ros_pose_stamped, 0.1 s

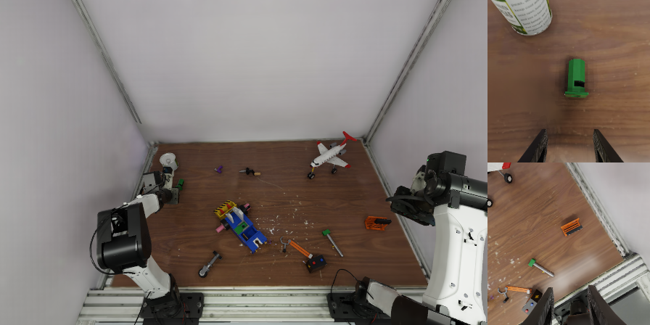R 199 -394 274, 32 -18 -93, -52 -85 -1, 37. L 411 382 47, 63 0 -78, -4 -100 -4, 46. Camera -110 37 879, 64 3 -77, 1 -100 -4
right_pose: {position: {x: 0.1986, y: -0.3943, z: 0.2743}, orientation: {x: 0.945, y: -0.267, z: 0.182, w: 0.046}}
right_gripper: {position: 0.0375}
left_pose: {position: {x: 0.4112, y: 0.3816, z: 0.0471}, orientation: {x: -0.943, y: 0.026, z: -0.331, w: 0.011}}
left_gripper: {position: 0.0459}

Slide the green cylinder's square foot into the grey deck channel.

right_pose: {position: {x: 0.1987, y: -0.3941, z: 0.2743}, orientation: {x: 0.945, y: -0.266, z: 0.182, w: 0.045}}
right_gripper: {position: 0.0377}
left_pose: {position: {x: 0.4234, y: 0.3752, z: 0.0533}, orientation: {x: -0.932, y: 0.042, z: -0.360, w: -0.007}}
